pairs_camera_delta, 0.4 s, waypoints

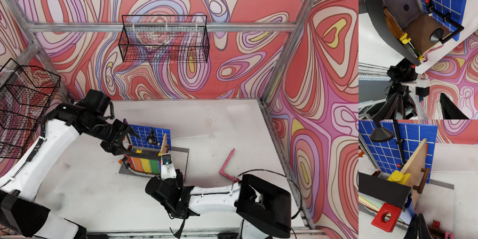R -50 194 818, -16 -42 89, 99 -11 13, 0. L -164 86 710, 63 44 64, 49 -87 11, 54. Camera 872, 0 -64 -77

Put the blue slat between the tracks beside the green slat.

R: position x=-7 y=-1 z=+0 rotation rx=+0.0 ry=-0.3 rz=+0.1 | L: position x=+0 y=+0 z=+0 rotation rx=+0.0 ry=+0.1 rz=+0.1 grip=-1
